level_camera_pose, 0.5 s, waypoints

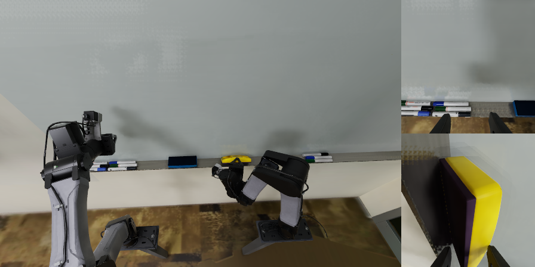R 182 771 440, 25 28 93, -6 -95 30, 39. L -342 502 391, -4 55 83, 100 -1 5, 41. Camera 811, 0 77 63, 100 0 0
R546693360525528593494405530039 L415625348496555583600499505041

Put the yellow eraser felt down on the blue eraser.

R546694361524530592494406532039 L415625348496555584600499505041
